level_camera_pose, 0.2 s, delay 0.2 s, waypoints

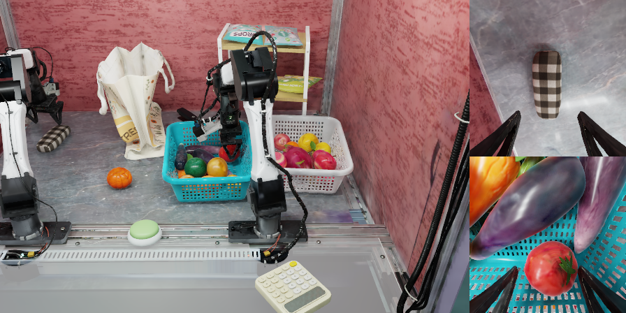R -13 704 1215, 1 100 4, -13 -3 99, 90. L -636 666 1336, 4 98 22, 99 -1 -16, 84. Camera 761, 0 52 86, 100 0 0
R497676554501600504487497599090 L341667584504598522599499484084

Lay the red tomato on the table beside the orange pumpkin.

R495681557500600510488490599090 L341667584505597522599499483084
